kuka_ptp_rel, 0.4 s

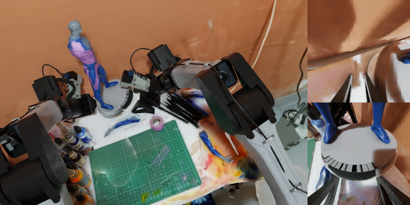R joints 20 141 101 -14 -44 -41, 496 91 19, 17 80 -58, 97 -23 -4, 83. L joints 11 126 85 -16 22 11, 527 244 30, 57 -28 -77, -19 -96 21, 28. Camera -3 5 698, 57 3 -82, -21 -96 -18

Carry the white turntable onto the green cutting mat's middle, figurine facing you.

R: PTP_REL {A1 0.08, A2 -0.01, A3 -0.15, A4 -0.01, A5 -0.07, A6 -0.10}
R: GRIP(83.1)
L: PTP_REL {A1 -0.08, A2 -0.08, A3 -0.23, A4 0.08, A5 -0.05, A6 -0.07}
L: GRIP(27.7)
